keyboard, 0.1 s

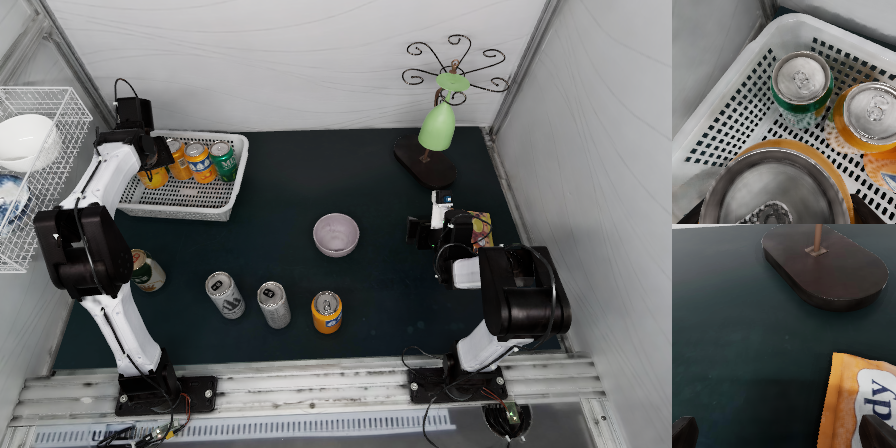R 236 832 544, -11 49 86, 99 8 8, 89. L -468 720 646, -41 75 51, 85 13 50, 69. Camera 892, 0 84 54, 100 0 0

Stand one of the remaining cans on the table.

L> d10 r8 s11 e1 x18
